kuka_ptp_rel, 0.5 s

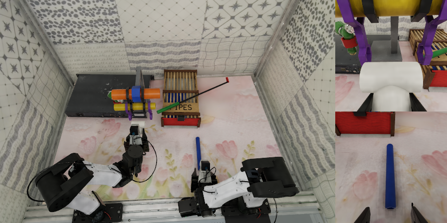R joints 94 89 31 -48 62 107, 137 -139 57, 88 -7 -47, -7 -100 1, 51. L joints -50 86 18 55 -48 -8, 309 129 130, 98 -3 -17, -4 -100 -1, 41. Camera -138 5 928, 57 -1 -82, -5 -100 -2

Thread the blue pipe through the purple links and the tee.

R: GRIP(50.5)
L: PTP_REL {A1 -0.14, A2 -0.06, A3 -0.18, A4 0.40, A5 0.16, A6 0.00}
L: GRIP(0.0)
